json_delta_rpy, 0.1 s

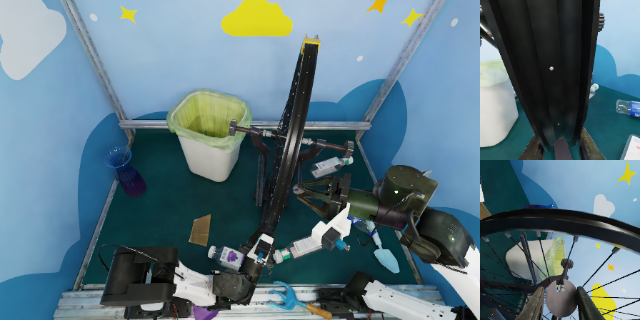R 163 -79 419, 42 88 -24, 20 17 97, 32. L 152 -20 230, 88 -45 14, -44 -89 -11, 30. Camera -101 86 870, 61 -4 -79, -3 -100 3

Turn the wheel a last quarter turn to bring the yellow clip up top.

{"right": {"position": {"x": -5.3, "y": 2.4, "z": 1.7}, "rotation": {"roll": 1.8, "pitch": 0.1, "yaw": 1.3}, "grip": 0.30}, "left": {"position": {"x": -2.4, "y": 2.9, "z": -1.9}, "rotation": {"roll": 0.3, "pitch": 0.0, "yaw": -0.1}, "grip": 0.68}}
